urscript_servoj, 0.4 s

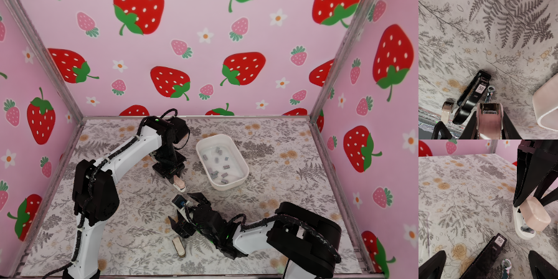R joints 61 94 29 42 14 -6, 236 36 99, 65 66 -38, 76 -63 19, 95. L joints -33 127 117 -84 8 -77, 336 64 119, -12 -10 -99, 71 -71 -2, 27. Camera -121 -59 885, 64 0 -77, -1 -100 0
servoj([1.0707, 1.6429, 0.5045, 0.7370, 0.2486, -0.1061]) # right
rq_move(0) # right
servoj([-0.5726, 2.2080, 2.0430, -1.4605, 0.1436, -1.3468]) # left
rq_move(183) # left

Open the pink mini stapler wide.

servoj([1.0659, 1.6538, 0.5021, 0.7648, 0.2507, -0.1098]) # right
rq_move(211) # left
